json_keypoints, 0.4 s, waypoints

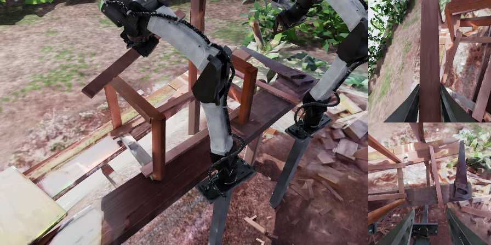R 275 -270 312, 46 0 -89, 2 -100 1, 60. L 395 297 365, 62 -39 -68, -78 -41 -48, 35. Camera -363 667 814, 59 -42 -69, -58 -82 0
{"right": {"points": [219.4, -270.6, 418.6, 274.2, -230.3, 312.0, 276.0, -310.0, 312.6]}, "left": {"points": [321.3, 343.7, 446.7, 374.1, 286.0, 351.6, 416.8, 308.2, 377.6]}}

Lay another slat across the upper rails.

{"right": {"points": [219.4, -270.5, 418.7, 274.2, -229.9, 312.1, 276.0, -310.2, 312.8]}, "left": {"points": [342.6, 269.8, 436.7, 395.8, 209.4, 347.1, 412.6, 212.1, 357.6]}}
